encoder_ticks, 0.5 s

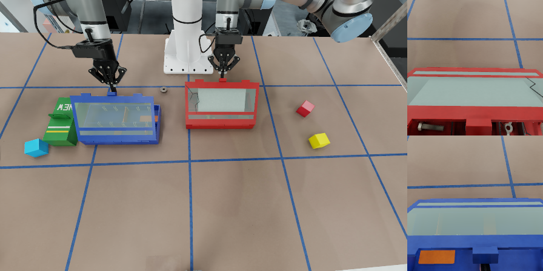R joints 16 -90 131 -83 72 80, 352 -288 161, 48 -2 -88, -2 -100 0, 0. L joints -5 -113 -126 -79 -63 -85, 292 138 162, 49 -1 -87, -3 -100 -1, 0. Camera 803 7 704, -41 7 -91, 5 100 5
2230,1027,3539,1101,2866,2956,0,1993,764,615,1147,1330,1086,0

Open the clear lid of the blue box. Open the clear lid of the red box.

2341,1087,3546,1032,3022,2884,0,1902,717,602,1193,1186,1144,0
